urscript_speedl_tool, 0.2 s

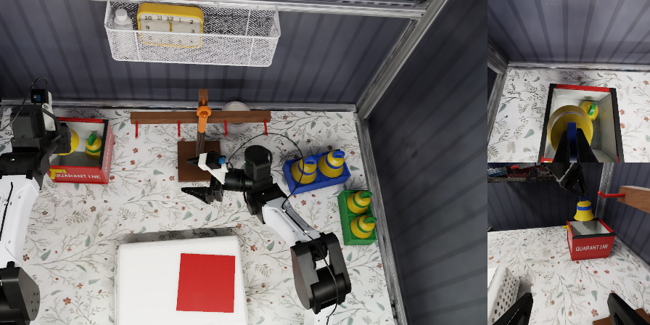R -16 1019 438, -98 17 13, 13 0 99, 75. L -349 981 529, -7 68 73, 100 0 9, 8. Camera 1205, 11 90 43, 99 -12 0

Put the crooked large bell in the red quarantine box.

speedl(in_tool([0.000, 0.000, 0.000, 0.00, 0.00, 0.00]), a=5) # right
rq_move(46) # right
speedl(in_tool([-0.078, -0.008, 0.091, 0.01, -0.17, 0.00]), a=5) # left
rq_move(255) # left
